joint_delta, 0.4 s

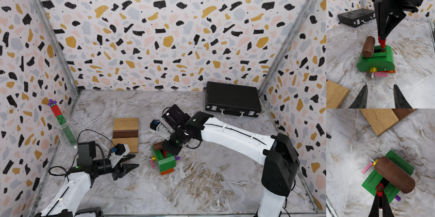R joints 51 106 89 -49 -9 -7, 271 49 144, 15 40 -90, 85 -51 -8, 5. L joints 7 61 21 -14 65 49, 222 176 123, 36 -88 -32, -92 -39 3, 39. Camera -136 88 848, 66 -4 -75, -2 -100 3

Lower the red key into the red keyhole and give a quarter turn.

R472523509490417337495 L500500500500500500501
